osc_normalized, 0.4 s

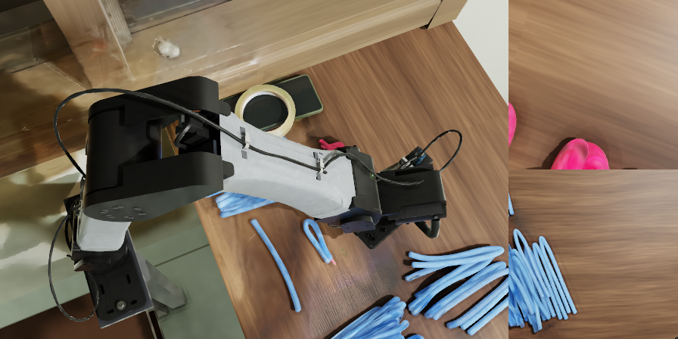R 280 -272 313, 48 -3 -88, -3 -100 1, 92. L 398 126 14, 35 11 -93, 30 -95 0, 51. Camera 154 4 758, 13 32 -94, 92 -38 0

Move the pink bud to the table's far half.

[0.000, 0.000, 0.000, 0.000, 0.000, 0.000, -1.00, 0.033, -0.029, 0.073, -0.003, -0.015, 0.001, 0.81]
